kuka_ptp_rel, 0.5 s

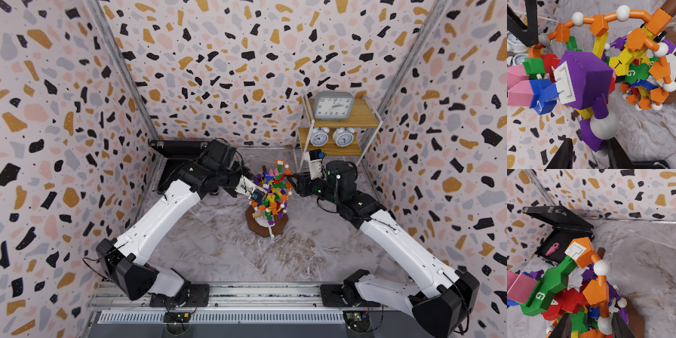R joints 28 66 61 -20 -12 20, 314 -92 300, 69 60 -42, 47 -80 -37, 31. L joints -33 83 88 -51 17 93, 295 54 300, 40 -62 -67, -56 42 -72, 31. Camera -129 62 879, 64 -2 -77, 0 -100 2

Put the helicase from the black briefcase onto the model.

R: PTP_REL {A1 -0.08, A2 -3.67, A3 -1.66, A4 -0.42, A5 0.49, A6 -0.05}
R: GRIP(31.7)
L: PTP_REL {A1 0.73, A2 -2.86, A3 -0.85, A4 -0.04, A5 -0.10, A6 0.03}
L: GRIP(31.5)
